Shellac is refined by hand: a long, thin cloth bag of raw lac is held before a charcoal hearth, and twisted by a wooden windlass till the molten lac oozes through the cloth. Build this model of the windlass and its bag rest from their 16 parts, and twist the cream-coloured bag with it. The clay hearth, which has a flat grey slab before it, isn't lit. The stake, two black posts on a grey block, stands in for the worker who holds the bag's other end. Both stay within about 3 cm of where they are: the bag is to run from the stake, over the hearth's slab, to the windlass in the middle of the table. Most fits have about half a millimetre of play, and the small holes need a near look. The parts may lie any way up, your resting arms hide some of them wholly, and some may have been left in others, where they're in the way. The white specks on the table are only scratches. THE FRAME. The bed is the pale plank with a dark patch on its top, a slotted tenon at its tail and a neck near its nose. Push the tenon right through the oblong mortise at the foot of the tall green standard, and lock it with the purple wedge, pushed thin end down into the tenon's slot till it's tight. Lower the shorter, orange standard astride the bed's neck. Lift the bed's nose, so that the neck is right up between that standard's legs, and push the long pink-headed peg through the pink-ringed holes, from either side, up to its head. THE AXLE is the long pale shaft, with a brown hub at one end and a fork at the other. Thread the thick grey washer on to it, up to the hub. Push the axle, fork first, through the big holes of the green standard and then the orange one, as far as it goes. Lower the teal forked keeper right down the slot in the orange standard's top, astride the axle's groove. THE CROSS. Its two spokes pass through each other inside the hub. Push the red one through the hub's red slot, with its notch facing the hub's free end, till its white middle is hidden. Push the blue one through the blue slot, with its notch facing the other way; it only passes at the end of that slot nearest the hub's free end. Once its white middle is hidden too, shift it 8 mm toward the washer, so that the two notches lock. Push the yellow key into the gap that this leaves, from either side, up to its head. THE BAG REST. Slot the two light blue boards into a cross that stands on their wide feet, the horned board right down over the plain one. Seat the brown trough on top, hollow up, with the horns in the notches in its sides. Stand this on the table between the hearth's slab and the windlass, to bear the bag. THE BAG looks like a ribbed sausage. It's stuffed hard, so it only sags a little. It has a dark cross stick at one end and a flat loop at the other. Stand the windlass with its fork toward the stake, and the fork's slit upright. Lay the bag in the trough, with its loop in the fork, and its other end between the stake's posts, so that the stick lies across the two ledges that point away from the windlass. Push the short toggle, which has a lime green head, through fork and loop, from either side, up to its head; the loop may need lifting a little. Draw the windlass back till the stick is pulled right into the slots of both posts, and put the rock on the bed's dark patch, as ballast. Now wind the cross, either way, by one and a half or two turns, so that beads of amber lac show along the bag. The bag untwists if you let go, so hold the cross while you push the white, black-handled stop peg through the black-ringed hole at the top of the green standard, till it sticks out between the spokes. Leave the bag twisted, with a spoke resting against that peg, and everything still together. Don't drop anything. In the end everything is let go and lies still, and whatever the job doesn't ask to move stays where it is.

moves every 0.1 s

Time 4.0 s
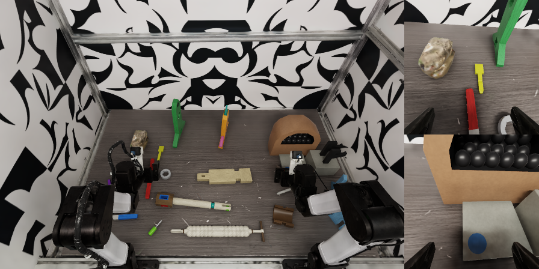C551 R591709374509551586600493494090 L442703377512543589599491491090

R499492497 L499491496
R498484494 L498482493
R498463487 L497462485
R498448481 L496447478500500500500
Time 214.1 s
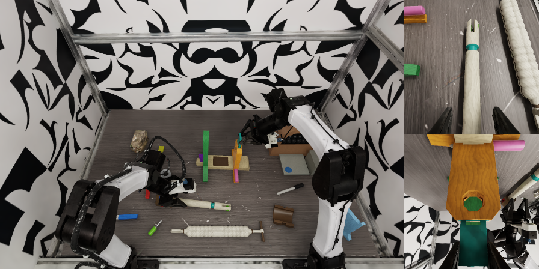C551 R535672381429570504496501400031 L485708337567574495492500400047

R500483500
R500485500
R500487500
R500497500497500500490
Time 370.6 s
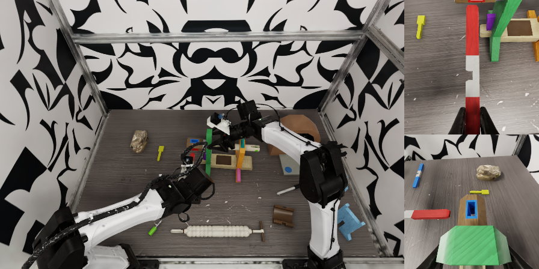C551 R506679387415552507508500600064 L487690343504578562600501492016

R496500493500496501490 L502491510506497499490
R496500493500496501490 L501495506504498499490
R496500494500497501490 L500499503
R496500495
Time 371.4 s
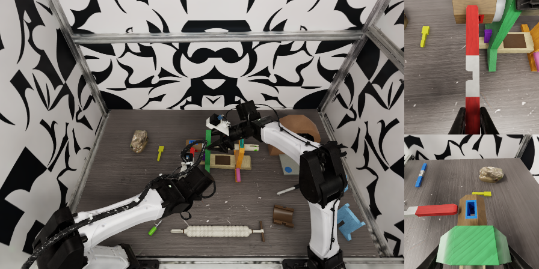C551 R505679386414551504505499600064 L488687345504574567600500494016

L499504498
L499504498
L499504498
L499504498
L499503496
L499502493
L499501490500500500490
L499501491
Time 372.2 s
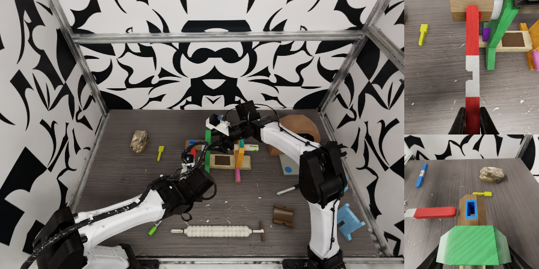C551 R505679386414551504504499600064 L489688344505575566600499494016

L497500494
L496498498
L495498498
L496498498
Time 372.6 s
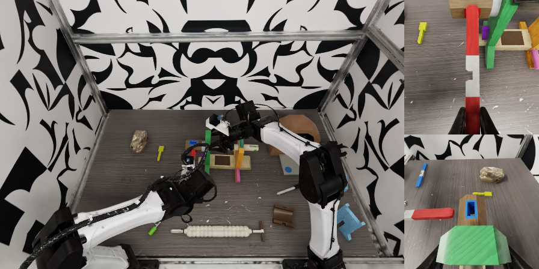C551 R505679386414551504504499600064 L489688343505575566600499494016

L496498498
L497499499
L497500499
L498500499
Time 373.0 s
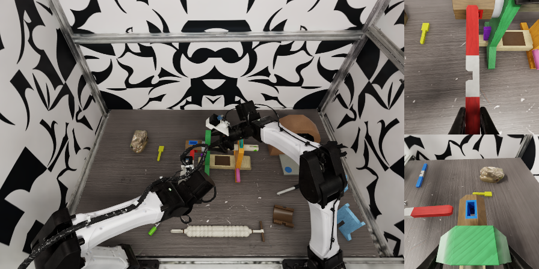C551 R505679385414551504505500600064 L488687343504574567600499495016

hold
hold
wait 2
L502503500498500500490
L503505500497500500490
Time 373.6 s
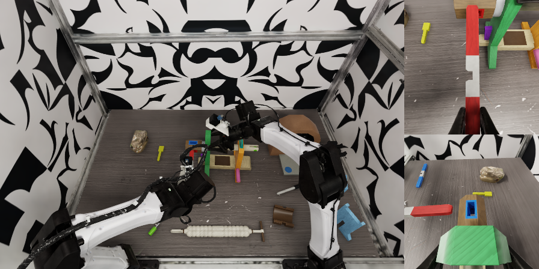C551 R505679385414551504505500600064 L488688343503574567600500495016

L504508499495500500490
L506510499493499500490
L507510499493500499490
L507505500495500498490
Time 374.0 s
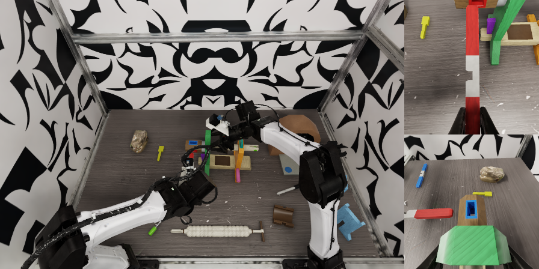C551 R505679385414551504505500600064 L488690342501577564600502496016

L507501501497500497490
L507499501498500497490
L507499501498500497490
L507499501498501498490
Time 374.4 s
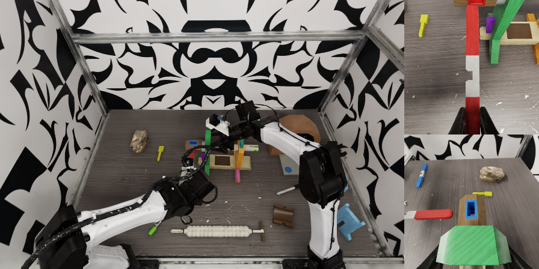C551 R505679385414551504505500600064 L488690342502578563600501496016

L506500501
L504500501
hold
hold
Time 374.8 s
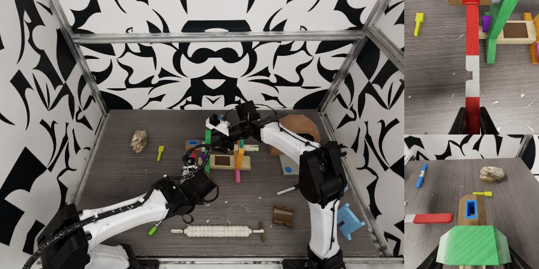C551 R505679385414551504505500600064 L490690342504578562600499495016

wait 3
L499500502
L499499504
L500499504
L501499504
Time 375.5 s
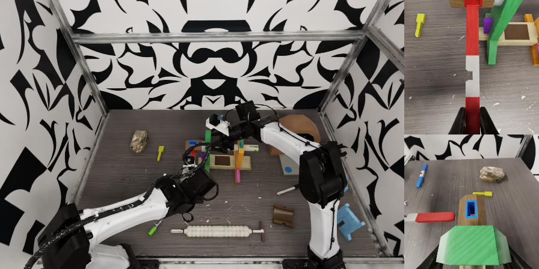C551 R505679385414551504505500600064 L489690343503579562600499496016

L501500502
L501500502
L501499502
L502499503
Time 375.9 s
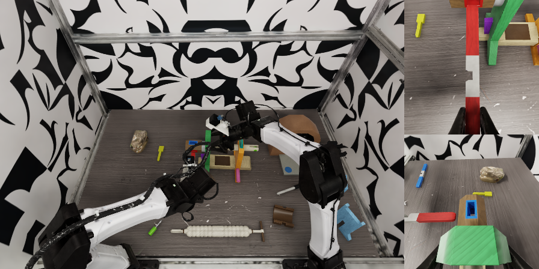C551 R505679385414551504505500600064 L489690343503579562600500496016

L502499503
L502499503
L502499503
L503499503
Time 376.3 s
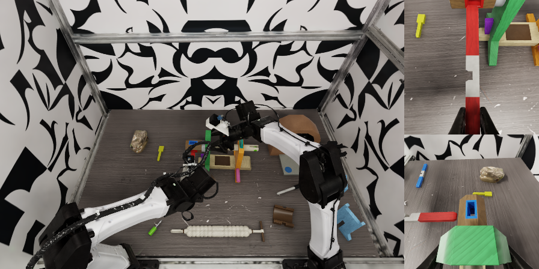C551 R505679385414551504505500600064 L489691344502579561600500496016

L503499504
L503498504
L503498504
L504497504
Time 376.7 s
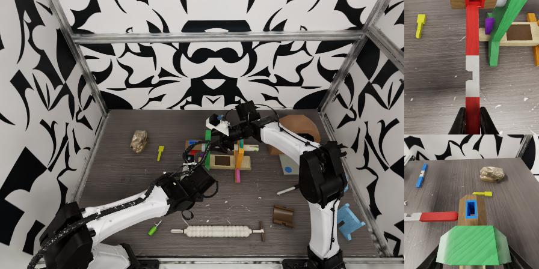C551 R505679385414551504505500600064 L489691344502579561600501496016

L504498505
L504498506
L503498508
L504497510
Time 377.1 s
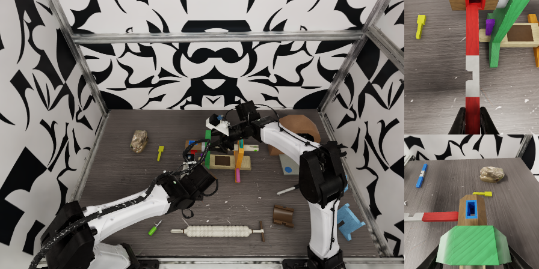C551 R505679386414551504505500600064 L489691345502579561600501496016

L505496511
L505496513
L504496511
R499500498 L504495510503500498490
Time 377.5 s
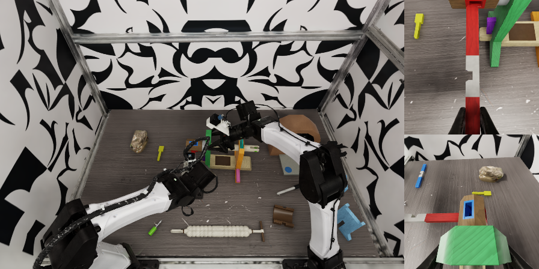C551 R505679386414551505506500600064 L489692346502581559600502495016

R499500498 L505493509504500497490
L505492509504499497490
R499500498 L505492509504499497490
L505492509504499497490
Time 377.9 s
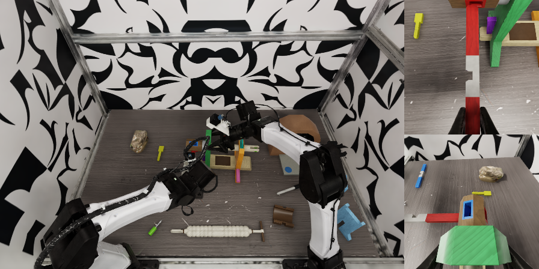C551 R505679386414551505506500600064 L489692346502581558600502495016

L505492508504500497490
L505492508504500497490
L505492508504500497490
L505492507504500497490
L505493507504500497490
L505493507504499497490
L505493507504499497490
L504493507504499497490
L504493507504499498490
L504493506504500498490
L504493506504500498490
L504494506504500498490
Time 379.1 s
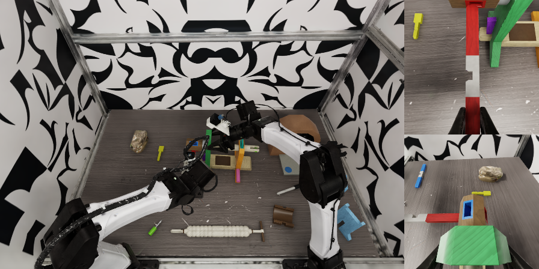C551 R505679386414551505506500600064 L489692347502581558600501495016

R499500498 L504494505504500498490
R499500498 L504494505504500498490
R499500498 L504494505504500498490
R499500498 L503494505503500498490
L503494505503500498490
L504494505504500498490
L504494505504500498490
L503494505504500498490
L504494502503500498490
L505494499503500498490
L505495496503500498490
L504495492503500498490
L503495491503500499490
L501496488503500499490
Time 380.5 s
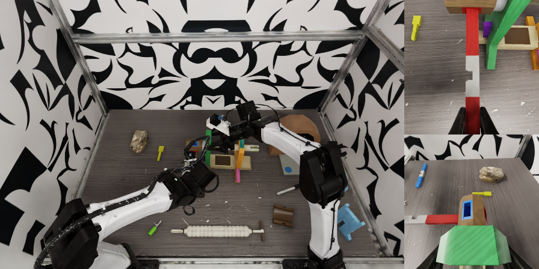C551 R505679385414551504504499600064 L490690347504579561600498496016

L497499484
R500501502 L495504479
R501502503498502499490 L495506478498502502490
R501502504498503499490 L495505479497503502490
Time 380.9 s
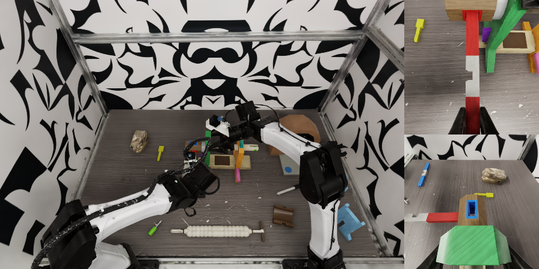C551 R504679384414550503502498600064 L490689347503577563600498498016

R502502505498503499490 L495505481497503502490
R502502506497504499490 L495505482497503502490
R502502506497504499490 L495505482497503502490
R502502506498504499490 L495505482497503502490
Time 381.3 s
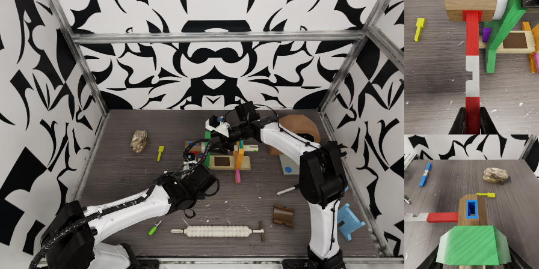C551 R504679383414551501501499600064 L490690345503577563600498497015

R502501508499504500490 L496505485497503502490
R503500511500504500490 L498504489497502502490
R504499512501504500490 L499506491496502502490
R504500512502504500490 L499506492496502502490
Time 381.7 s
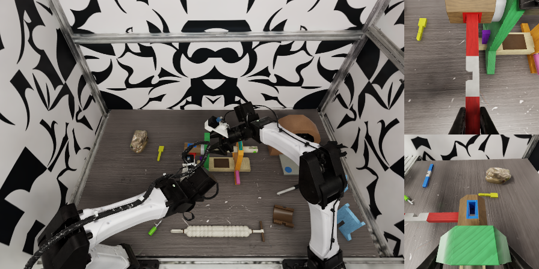C551 R503679382414551500501501600064 L489689344503577564600498497015

R504500512502504500490 L499506492496502502490
R502500510502504500490 L499506493496502502490
R502500510502503499490 L499506493496502502490
R502500510502503500490 L499507493496502502490
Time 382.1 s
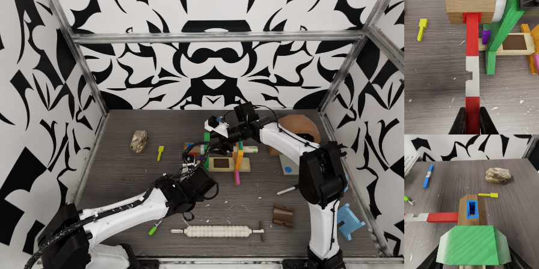C551 R503679382414550500501502600064 L489689344503576564600498497015

R502500509502503500490 L499507493496502502490
R502500509502503500490 L499506494496502502490
R502500509502502499490 L499506494496502502490
R502500508503502499490 L499506494496502502490
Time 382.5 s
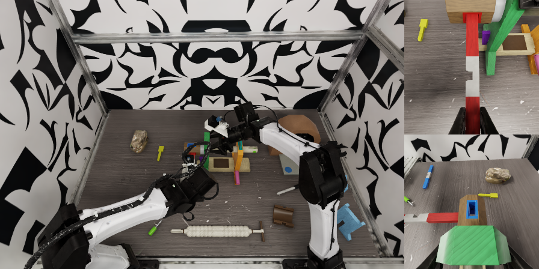C551 R503679382414550500502502600064 L489689344503576565600499497015

R502500508503502499490 L499506494496502502490
R502500508503502499490 L499506494496502501490
R502501505 L500507496496502501490
R501500498 L493509501497498503490
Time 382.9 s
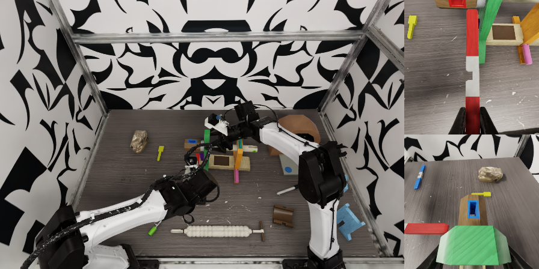C551 R504679386414551506507500600064 L492688341509578562600496491015

R501500494501496500490 L489508504498496504490
R501499493500496500490 L489507504499496504490
R501500494500496500490 L490507503499496504490
R501500494500497500490 L492505501499497504490
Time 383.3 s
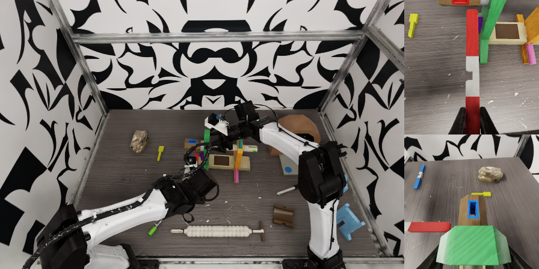C551 R504679386414551505506500600064 L491690342507579561600497493015

R501500494500497500490 L494504501500498503490
R501500494 L495501501501498502490
R501500495 L496499502
R500500495 L497499501
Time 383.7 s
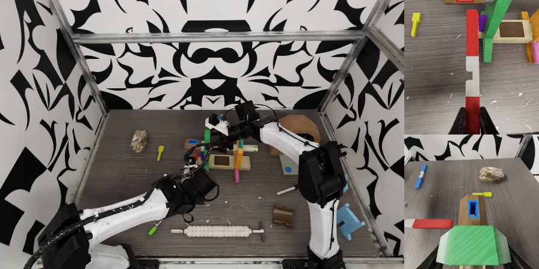C551 R504679386414551504505500600064 L490690342505579561600499494015

R500500496
R500500496
R500500497
R500500497
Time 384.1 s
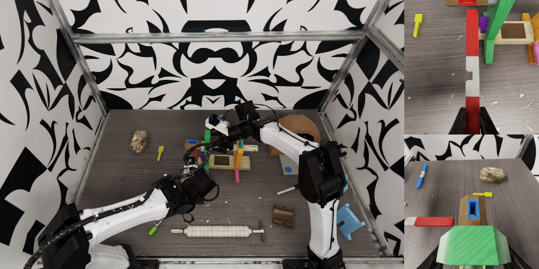C551 R504679386414551504504500600064 L490690342504579562600499494015

R500500497
R500500498
R500500498
R500500498
R500500498
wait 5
L500501500
L500502501502500500490
L500505502505500499490
L502505504509500498490
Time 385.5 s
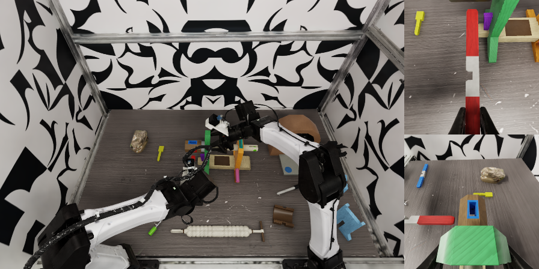C551 R504679385414551503504500600064 L488693342502578562600501495016

L503504506512500497490
L506502508514500497490
L508500510514500496490
L508499510515500496490
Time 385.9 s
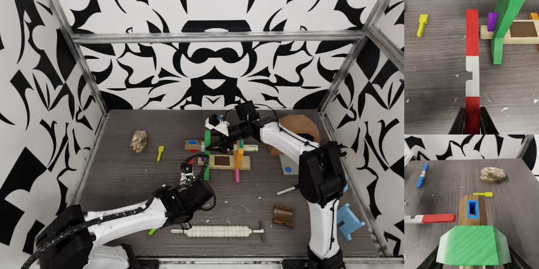C551 R504679385414551503504500600064 L487697342502572569600501496016

L508495510512500496490
L509493508509501497490
L509490508506501497490
L508492506504501498490
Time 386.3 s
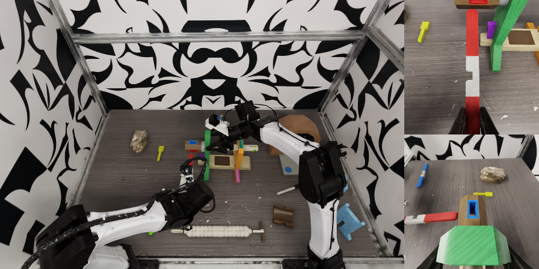C551 R504679385414551503504500600064 L488697344503568574600500497016

L506494505503502499490
L506494505503502499490
L504495505
L502496505502500499490
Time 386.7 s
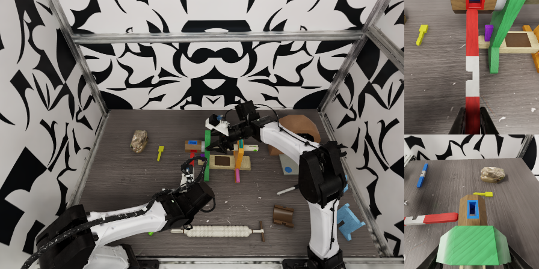C551 R504679385414551504504500600064 L489696344504566575600499496016

L502497504
L502497504
L502497504
L502497504
L502497504
L502497505
L502497505
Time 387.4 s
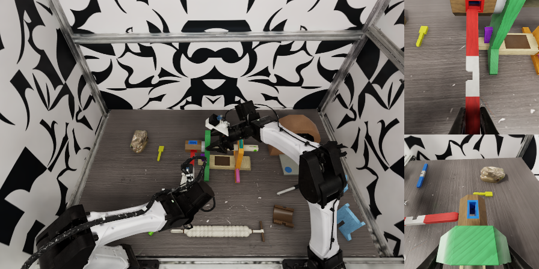C551 R504679385414551504504500600064 L489695345504566575600499496016

L502498504
L503498503
L503498503
L503498503
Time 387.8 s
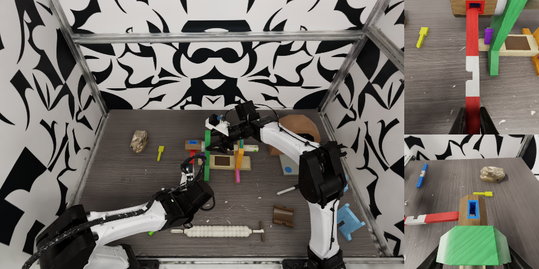C551 R504679385414551504505500600064 L488695345504565575600499496016

L503498503
L503498504
L503497505
L503496508
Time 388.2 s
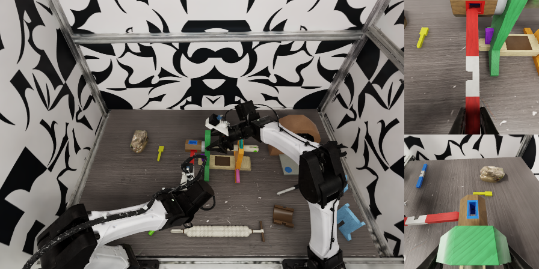C551 R504679385414551504505500600064 L488696346503566575600500496016

L503495510
L504494512
L504492514
L505491512502499497490
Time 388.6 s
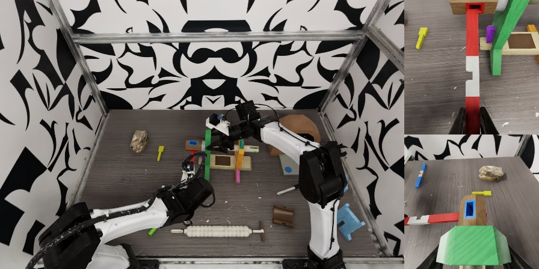C551 R505679386414551505506500600064 L488696347503567574600502495016

R499500498 L505491511502499497490
R498500497 L504491509502499497490
R498500497 L504491509502499496490
R498500497 L504491508503499496490
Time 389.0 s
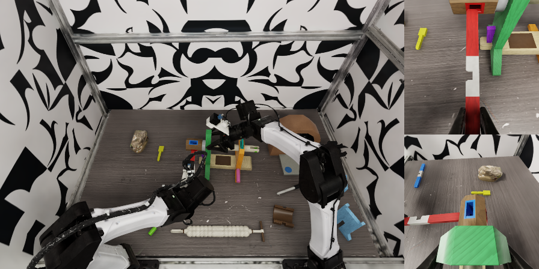C551 R505679386414551505507500600064 L488696348503568574600502494016

R498500497 L504491508503499496490
R498500497 L504491508503499496490
R498500497 L504492507503499497490
R497500497 L504492507503498497490
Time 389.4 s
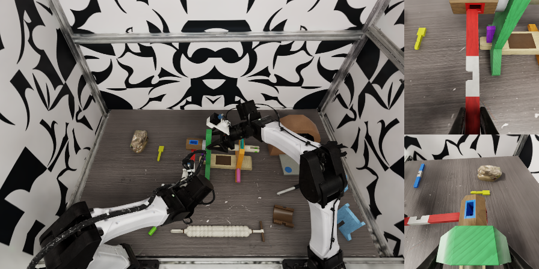C551 R505679387414551506507500600064 L488696348504568573600501494016

R497499496 L503492506503498497490
R497500497 L503492506503498497490
R497500496 L503492506504498497490
R497499497 L503492506504498497490
R497500497 L503492506504498497490
R497500497 L503492506504498497490
R497499497 L503492506503498497490
R497499497 L503492506504498497490
R498500497 L503492506504498497490
R498499497 L503494502503499497490
R498499497 L503496500502500498490
R498500497 L503496499
R498500498 L503498497
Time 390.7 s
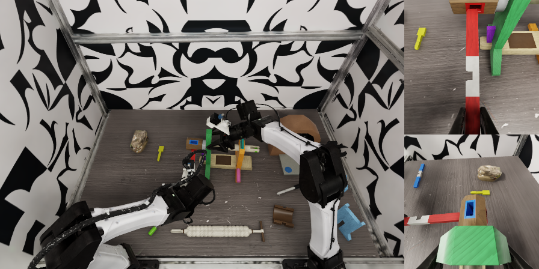C551 R505679387414551506507500600064 L489696348503568573600501494016

R498500498 L502499494501500499490
R498500498 L501501492
R498500498 L500502491500501500490
R499500499 L500502492
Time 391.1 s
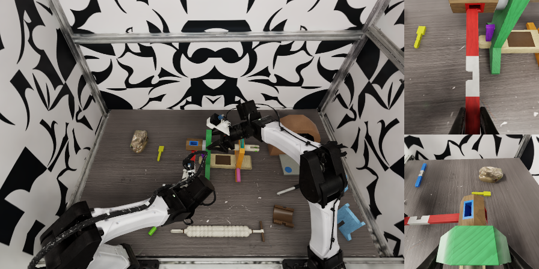C551 R505679386414551505505499600064 L489696347503569573600501494016

R499501499 L500501493
L500501494
L500501494
R500502501 L500501494
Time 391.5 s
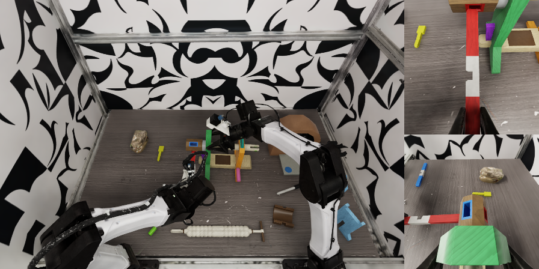C551 R505679386414551504504498600064 L489696347503569573600501494016

L500500494
L499501495
L499501497
R501502502498502500490 L499501498
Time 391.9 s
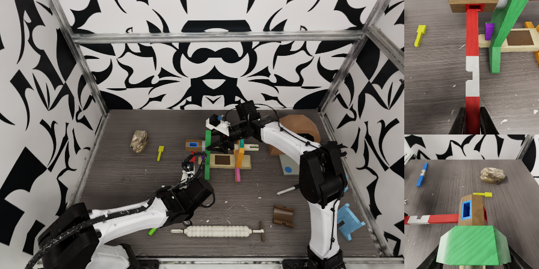C551 R505679385414551504503498600064 L488696346504568573600501494016

R501502503498502500490
R501502503498502500490
R501502503498502500490
R501502503498502500490
